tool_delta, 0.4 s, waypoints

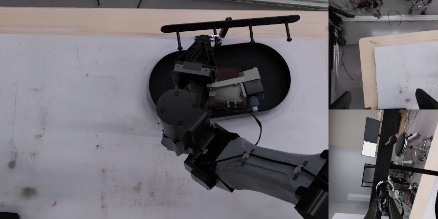R 111 685 331, 25 9 96, 20 97 -14, 17. L -339 542 303, 4 87 48, 100 -1 -7, 92. Camera 863, 6 95 30, 100 -6 0

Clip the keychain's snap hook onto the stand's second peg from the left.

R496504500509496456483 L500500500500500500500
